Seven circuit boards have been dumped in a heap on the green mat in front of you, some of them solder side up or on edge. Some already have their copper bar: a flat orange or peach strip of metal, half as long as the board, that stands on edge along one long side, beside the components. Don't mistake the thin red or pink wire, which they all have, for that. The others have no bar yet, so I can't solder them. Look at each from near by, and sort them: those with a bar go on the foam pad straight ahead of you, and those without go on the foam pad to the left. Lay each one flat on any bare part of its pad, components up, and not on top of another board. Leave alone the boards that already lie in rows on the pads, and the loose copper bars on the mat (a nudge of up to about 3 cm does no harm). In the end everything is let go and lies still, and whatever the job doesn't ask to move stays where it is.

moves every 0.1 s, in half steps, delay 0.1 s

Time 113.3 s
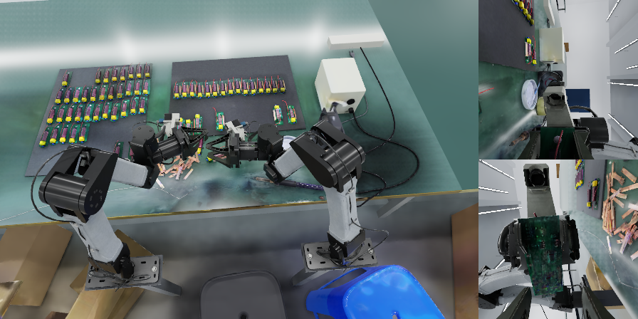C561 R469682358400501503501600495048 L471680376585511551513401499030

R524498503538490480500 L419536485494506513490
R519486508553486480505 L421536483496508516490
R514474516562482481505 L423528484502510518490
R510468521568478483505 L427520490506510523490
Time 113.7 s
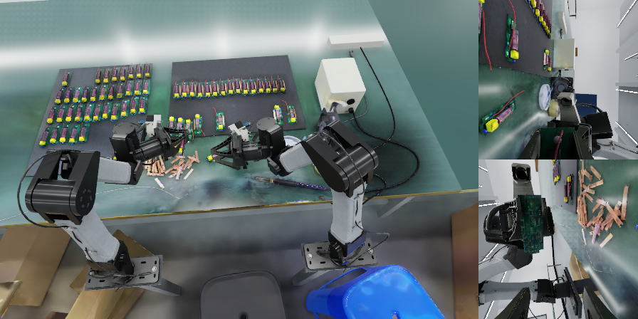C561 R473689357402522497522598500052 L454687377582522552521403508030

R510466523572476486500 L428508498513510526490
R507470525570474486500 L425500504519510530490
R507472529568472483500 L423500506521510532490
R504474533568472483500 L423502508522510539490
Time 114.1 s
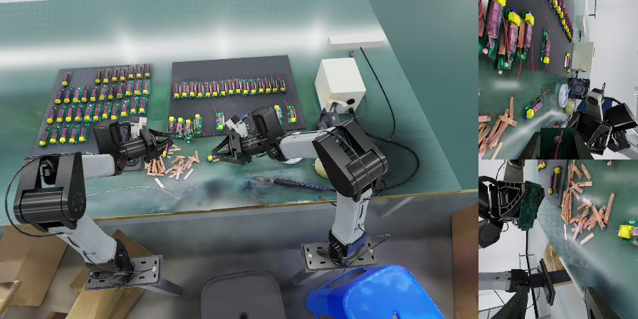C561 R475691356408538489535591522055 L441691377578536550535407513030

R504474537570472484500 L420504511523510543490
R506482539566472481500 L418506515523510549490
R506492539563472479500 L413512519520506553490
R506500539559470476500 L411518518518504556490
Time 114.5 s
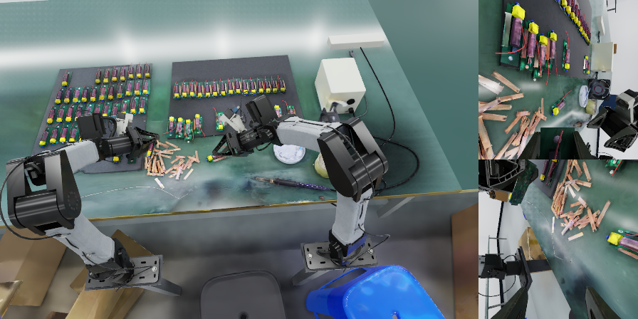C561 R477689359416552486540578548055 L428691378570550550554416508030

R506514539553470474500 L408528514512502556490
R506524539549468471500 L406534514508502557490
R504526535547466471500 L404536514504500557490
R503524530545464471500 L404542512500500554490
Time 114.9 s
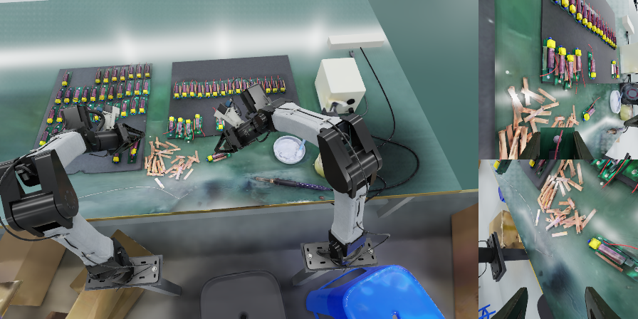C561 R480691362427567485542561567055 L414692381553565554576435503030

R503524530543464471500 L405548508496498554490
R503524530540462470500 L405552506494496552490
R505526531538462470500 L405552504493496549490
R505526531536460470500 L411548502491496547490
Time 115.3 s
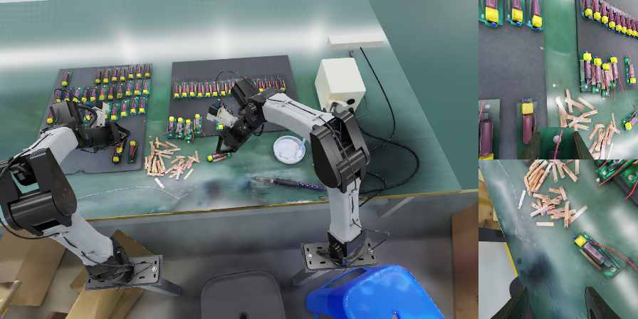C561 R481694364442580484536543583055 L400695384533576557591458503030

R507526531536460470500 L415546501491496543490
R505526531534458469500 L425544502492496539490
R507526529532458467500 L429542502492496537490
R507528529530458469500 L438540499491496531490
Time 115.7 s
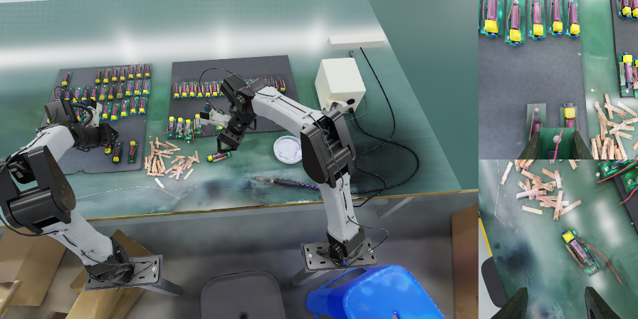C561 R482695367456588485526528592055 L389698385516581557597477505030

R509528529528456469500 L442538498491496529490
R511528529526456469500 L446536498491496523490
R511528529524454468500 L452536499492496521490
R507524525519466478500 L464534496493496513490
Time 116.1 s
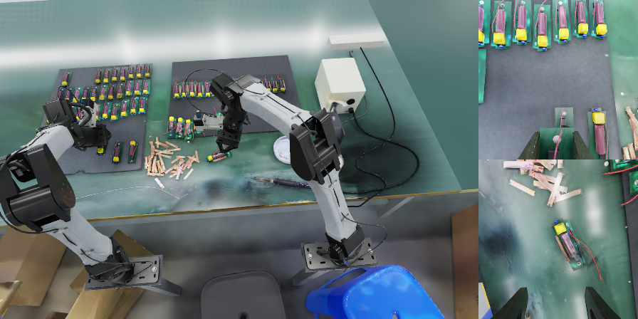C561 R484698370475596488507514599055 L381699386501582557600494506030

R507524525517466478500 L470532495493496509490
R510522521515466475500 L472534495491496507490
R506520521512470479500 L477534493492498503490
R506524519512468479500 L477534493492498501490
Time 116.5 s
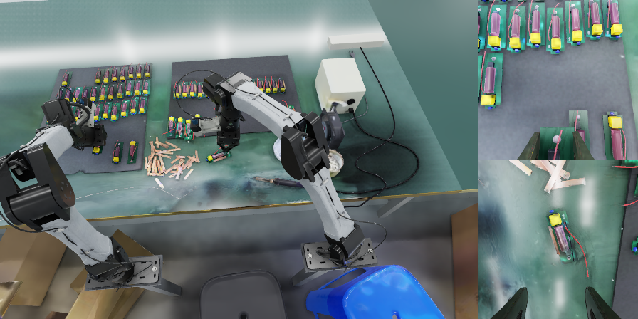C561 R486699372487599492492507599055 L378700386496582557600500507030

R508524521513464477500 L474532495494498501490
R506522519510470479500 L478530498494498501490
R506524519508474483500 L484530496492498499490
R508526519508476485500 L490528497492498497490
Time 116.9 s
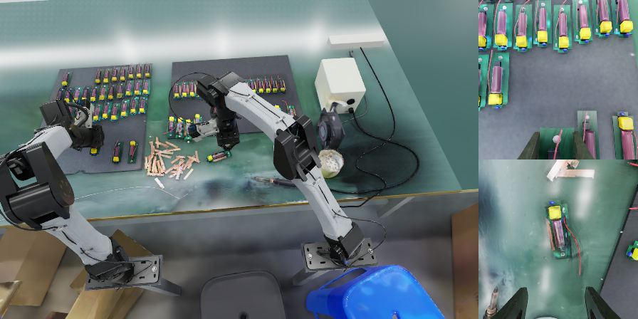C561 R486700374497600495479504598055 L375700386494582557600502507030

R508522517505482489500 L492528495494498497490
R507520511503488490500 L493530493492498495490
R503516508501492492500 L493530493492498495490
R501516506501496494500 L495526493494498497490
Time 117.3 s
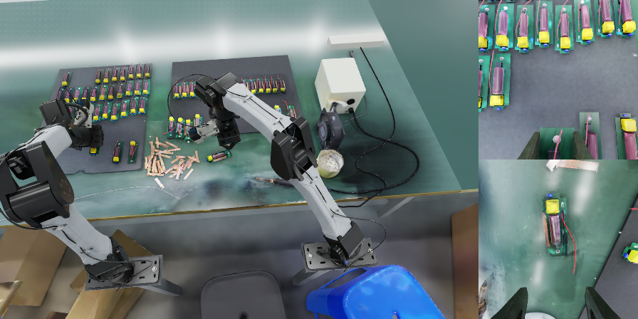C561 R487701376500600497473503596055 L375701386494583556600502507030

R500518504 L498514496
R502518504 L500504498
R502516500 L500504498
R502514500 L500504498
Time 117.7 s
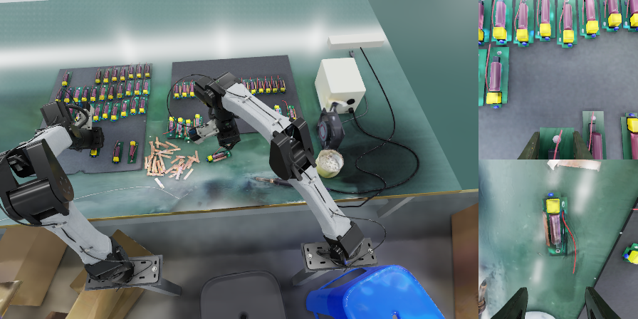C561 R487702376502600496472504596055 L374703386495584555600501508030

R500506502 L502504498
hold
L500504498
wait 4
R498516500 L502522496498500498490
R498534500 L502540496496500498490
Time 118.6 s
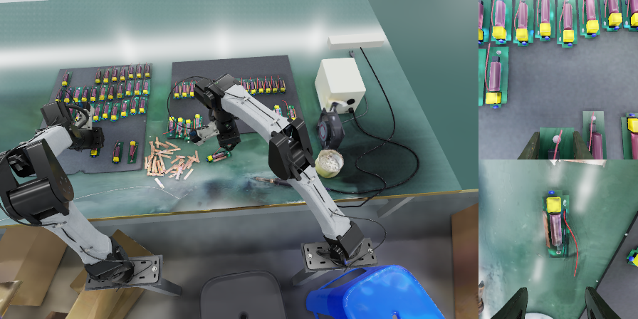C561 R487703377502600497472503596055 L374704386494583555600502508030

R503548494 L505554490494500495490
R505546490 L508560485492500495490
R505536492 L508552485492500495490
R505530492 L507544487494500497490
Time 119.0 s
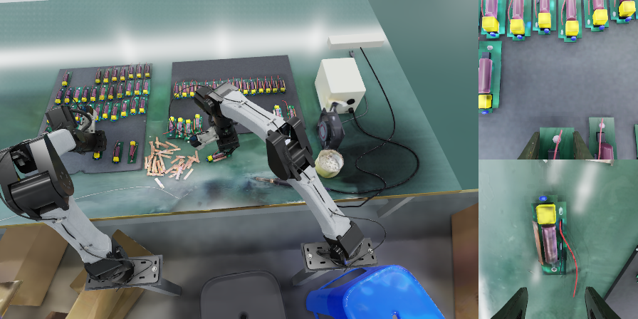C561 R487712377502600496472504596055 L374710386495584554600501508030

R505516492 L507530489
R505512494 L507524489
R502512496 L505518490
R505512494 L505518492
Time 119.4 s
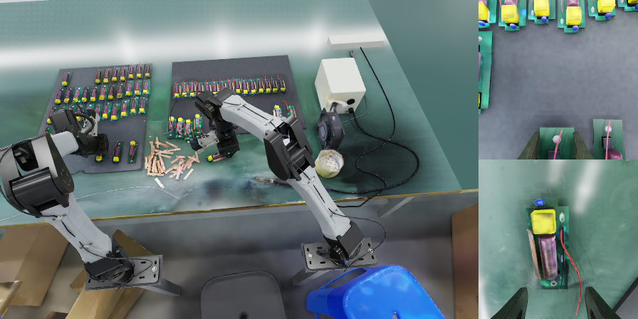C561 R487716376502600496471504596055 L374714386495584554600501508030

R507510493 L505516490498500498490
R505512494 L505514492500500500490
R505512494 L505512490
R505512494 L507512491
